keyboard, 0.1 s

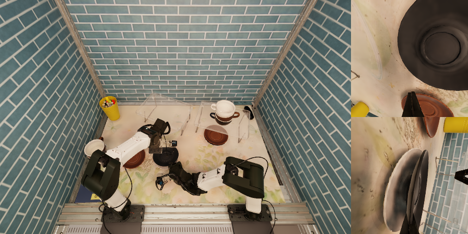R -25 844 368, -44 49 75, -23 -87 43, 3. L -103 791 449, 1 94 34, 1 34 -94, 0. Camera 892, 0 76 65, 100 0 0

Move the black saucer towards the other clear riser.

R> d2 s1 i2 j1 x3 L> a6 r5 s7
